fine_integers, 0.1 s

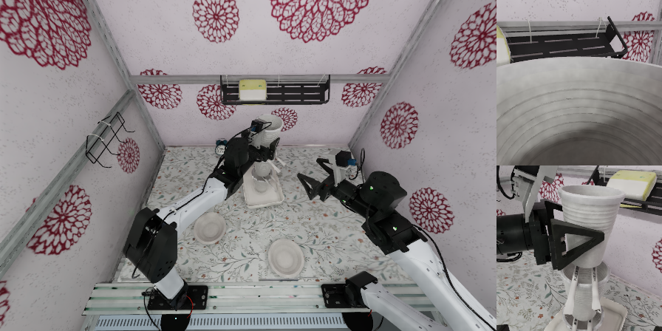R 292 -134 361, 77 63 -9, 63 -78 1, 91. L 455 -12 354, 82 -57 3, -57 -82 -1, 85. Camera -54 60 800, 64 -1 -77, -1 -100 0
29218,-13400,36119,-19161,-6852,-17593,9062,45548,-1164,35401,18424,-5817,19076,8480

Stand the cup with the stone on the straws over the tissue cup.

29220,-13723,36717,-19069,-6618,-17857,9100,45637,-1192,35205,18448,-5767,19024,8016
